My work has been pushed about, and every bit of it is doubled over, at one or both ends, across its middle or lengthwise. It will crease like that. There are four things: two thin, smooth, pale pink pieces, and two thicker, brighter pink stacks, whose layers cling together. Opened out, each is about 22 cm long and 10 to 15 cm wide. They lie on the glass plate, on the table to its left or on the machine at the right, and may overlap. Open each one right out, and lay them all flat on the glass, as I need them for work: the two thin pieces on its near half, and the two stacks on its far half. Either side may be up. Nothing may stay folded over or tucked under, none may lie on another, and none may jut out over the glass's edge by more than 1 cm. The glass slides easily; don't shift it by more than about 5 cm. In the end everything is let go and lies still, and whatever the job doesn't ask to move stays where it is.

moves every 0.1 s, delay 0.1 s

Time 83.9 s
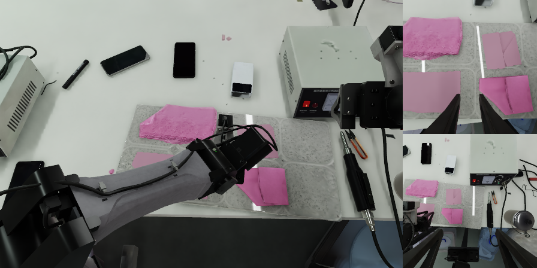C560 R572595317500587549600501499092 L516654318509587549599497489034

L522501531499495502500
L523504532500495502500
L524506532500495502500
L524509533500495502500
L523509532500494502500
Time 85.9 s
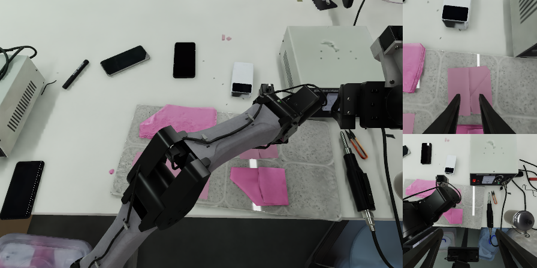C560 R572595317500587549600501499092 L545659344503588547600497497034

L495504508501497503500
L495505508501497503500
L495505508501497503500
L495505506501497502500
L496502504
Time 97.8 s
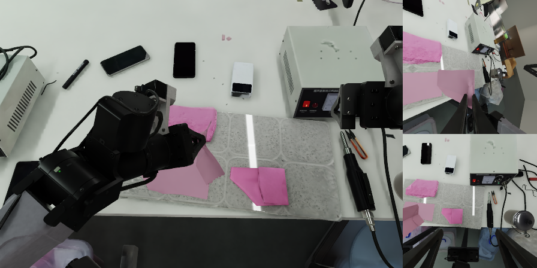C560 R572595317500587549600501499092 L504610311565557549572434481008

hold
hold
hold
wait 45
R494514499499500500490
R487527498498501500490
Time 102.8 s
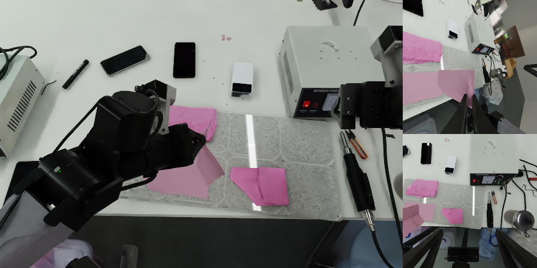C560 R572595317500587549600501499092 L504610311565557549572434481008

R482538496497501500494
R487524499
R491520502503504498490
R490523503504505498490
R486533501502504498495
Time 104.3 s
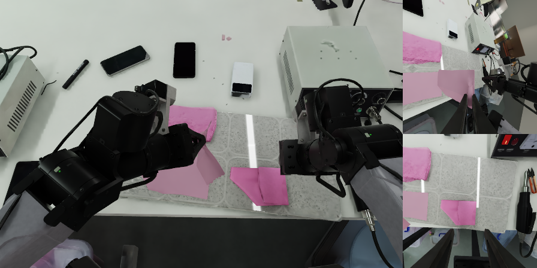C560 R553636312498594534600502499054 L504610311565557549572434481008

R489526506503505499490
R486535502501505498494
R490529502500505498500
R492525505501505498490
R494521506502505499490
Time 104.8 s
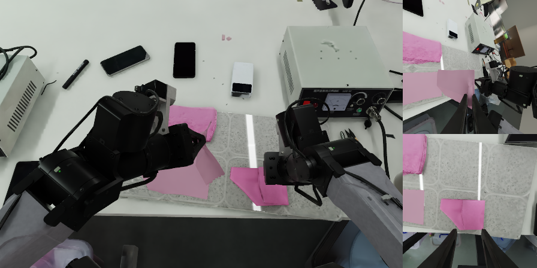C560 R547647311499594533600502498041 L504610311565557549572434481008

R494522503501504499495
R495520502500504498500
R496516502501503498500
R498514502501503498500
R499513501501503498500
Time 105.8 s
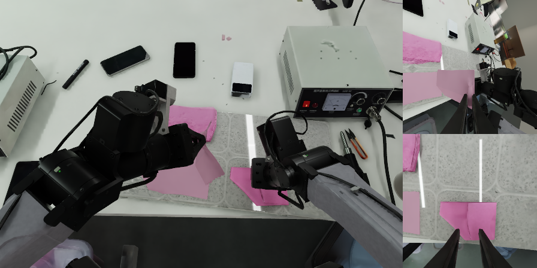C560 R542657312499594533600503495034 L504610311565557549572434481008

R503506500500502498500
R504505499500502497500
R504506499499502497500
R504506498499502497500
R503505498
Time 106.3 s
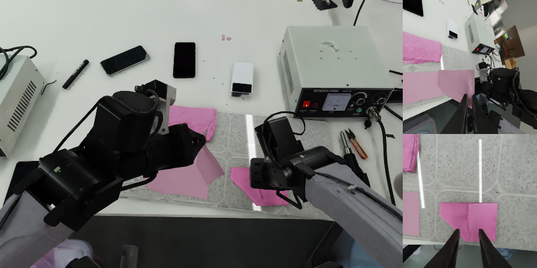C560 R542658312500594533600502494034 L504610311565557549572434481008

R502503499
hold
hold
hold
hold
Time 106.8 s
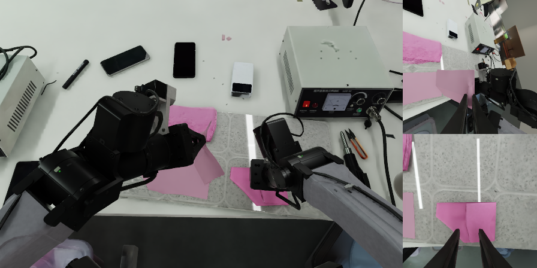C560 R543659312502595533600500493034 L504610311565557549572434481008

hold
hold
hold
hold
hold
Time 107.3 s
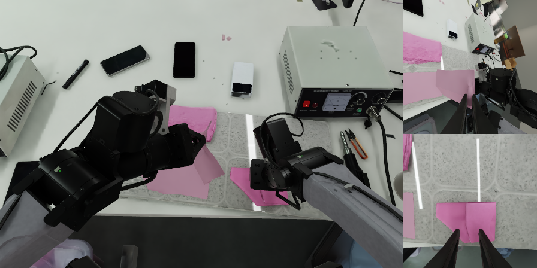C560 R543659312502595532600500493034 L504610311565557549572434481008

hold
hold
hold
hold
hold
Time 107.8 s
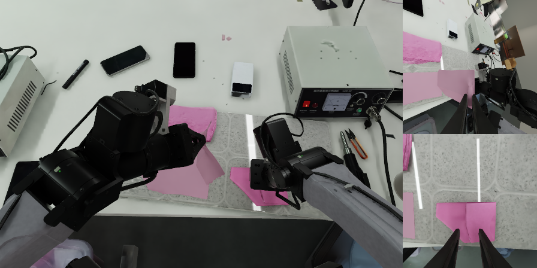C560 R543659312502595532600500493034 L504610311565557549572434481008

hold
hold
hold
hold
hold
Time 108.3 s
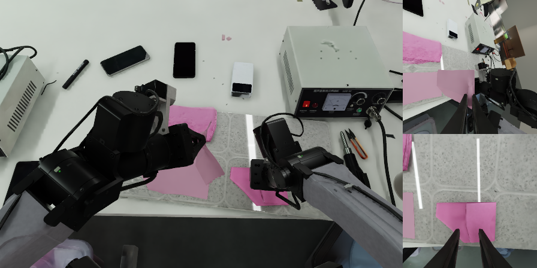C560 R543659312502595532600500493034 L504610311565557549572434481008

hold
hold
hold
hold
hold
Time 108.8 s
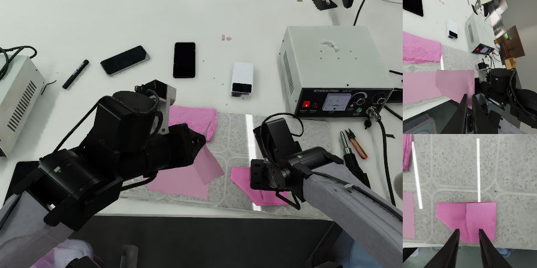C560 R543659312502595532600500493034 L504610311565557549572434481008

hold
hold
hold
hold
hold
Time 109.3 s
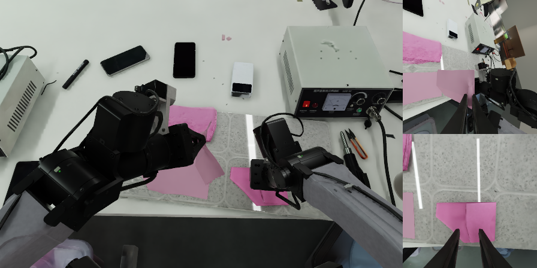C560 R543659312502595532600500493034 L504610311565557549572434481008

hold
hold
hold
hold
hold
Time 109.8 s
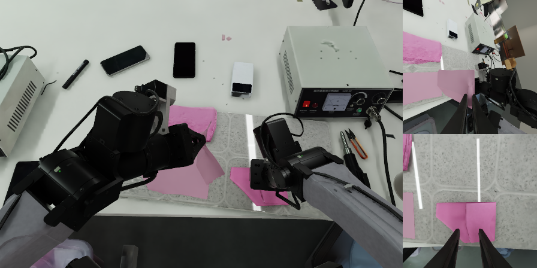C560 R543659312502595532600500493034 L504610311565557549572434481008

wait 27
R500506501
R500511501
R500515502
R499510504
R498506507503500501500
R498505508503500501500
R499507507503500501500
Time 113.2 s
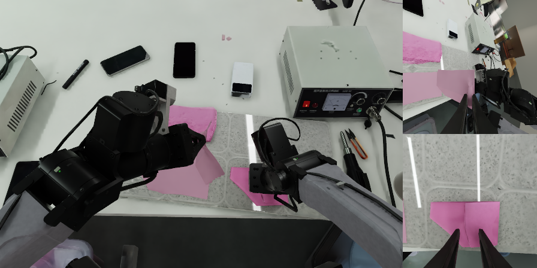C560 R543663311503595531600499493034 L504610311565557549572434481008

R499509506
R499508506
R499506507
R500503506
R500500506
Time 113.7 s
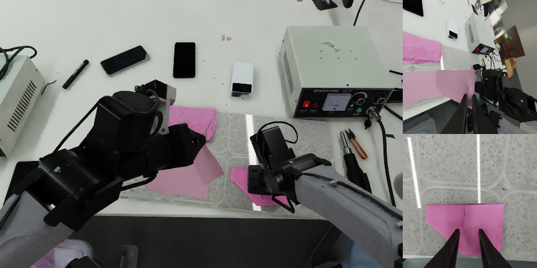C560 R543667312502595531600500493034 L504610311565557549572434481008

R500499505
R500499504
R500499504
R501499503
R501500502
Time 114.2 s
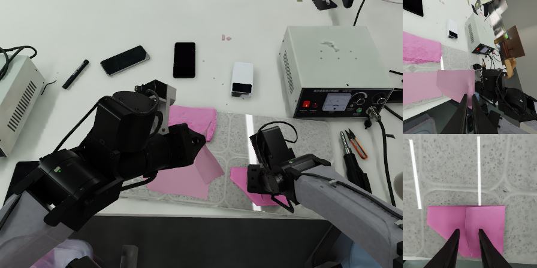C560 R542667313502595532600500493034 L504610311565557549572434481008

hold
hold
R501500500500500500466
R501500500500500500466
R501500500500501500486
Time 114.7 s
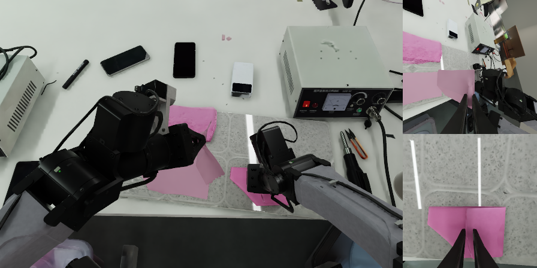C560 R542667313502594533600500494012 L504610311565557549572434481008

R501500500500501500492
R501500500500501500492
R501500500500501500492
hold
hold
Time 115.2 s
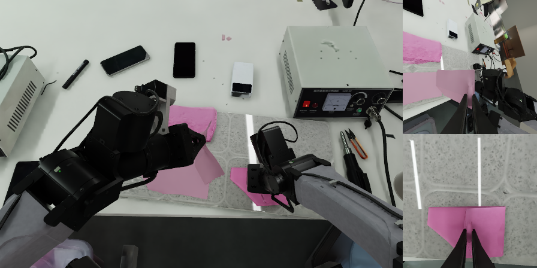C560 R542667313502594533600500494009 L504610311565557549572434481008

hold
hold
hold
R505488511500501506492
R510475522500502511492
R513464533501502515492
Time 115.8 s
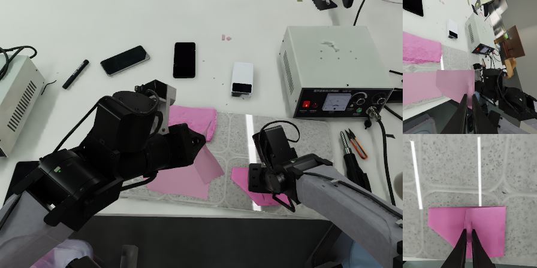C560 R544666314500595532600503491009 L504610311565557549572434481008

R509455540502499518492
R506461537501496516492
R506469532499495513492
R502477524498495510492
R503478526498495508492
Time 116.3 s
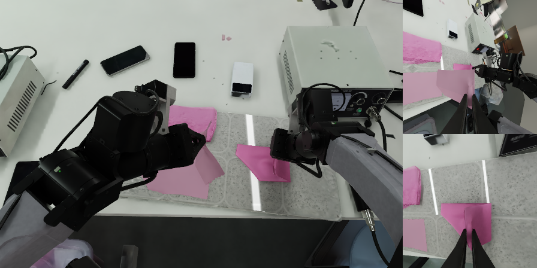C560 R553654330487592537597520484009 L504610311565557549572434481008

R505478530499497507492
R507478532500498507492
R512479531500498507492
R517480529500498507492
R513484521500498506492
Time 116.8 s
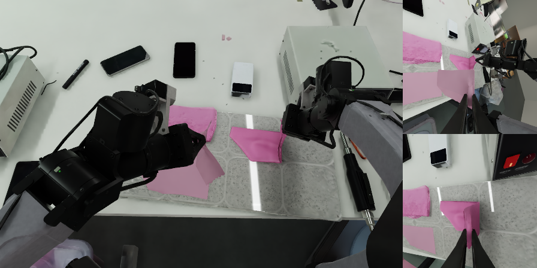C560 R558649341482591537595526482009 L504610311565557549572434481008

R519490511500497504492
R524496502499496503492
R523498500499496503492
R527502500500496502492
R526506500501495502492
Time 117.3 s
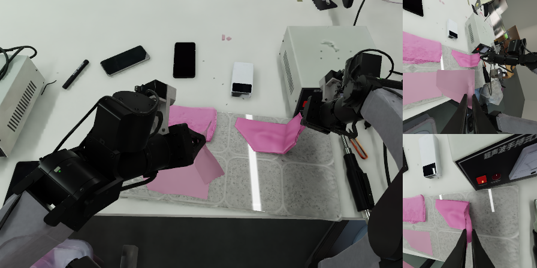C560 R572648345480591537593530479009 L504610311565557549572434481008

R522506501501494502492
R524512501501495502492
R522515502502494501492
R514511503503494501492
R511514504504495501492
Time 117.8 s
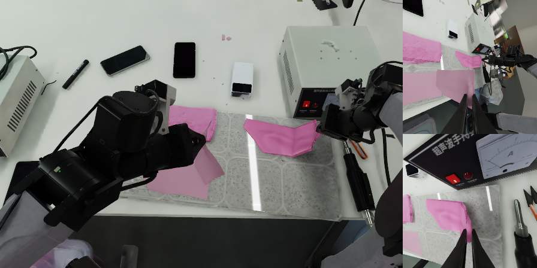C560 R584654343479591535593530478009 L504610311565557549572434481008

R506517504503495501492
R506520504502495502492
R503515504502496502492
R500512504503496502492
R498510504503496502492
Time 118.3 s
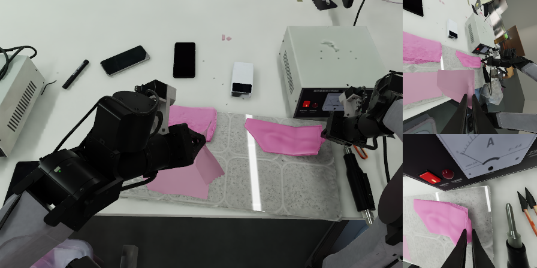C560 R588660342479591536593530479009 L504610311565557549572434481008

R498511504502496502492
R498511503502497502492
R498511503502497502492
R497510502502497502492
R498510503502497502492
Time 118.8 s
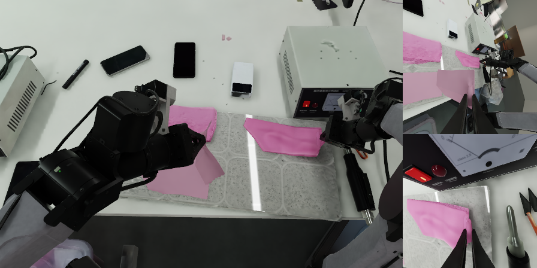C560 R589664343479591536594530481009 L504610311565557549572434481008

R497509503501497502492
R497506503501497502492
R496503503501497502492
R496501502502497502492
R496501502502497502492
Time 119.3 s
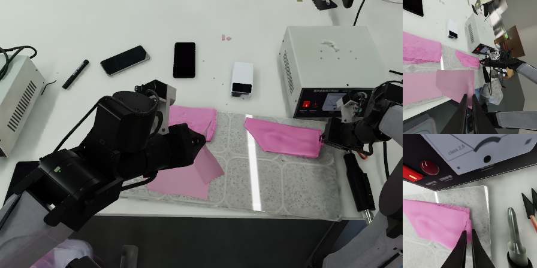C560 R590666343479591536594530481009 L504610311565557549572434481008

R496501502501497502492
R496501501
R497501501
R498499501
hold
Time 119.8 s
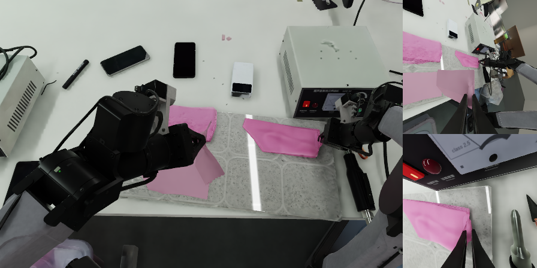C560 R589667343477590537594531483009 L504610311565557549572434481008

hold
hold
hold
hold
hold
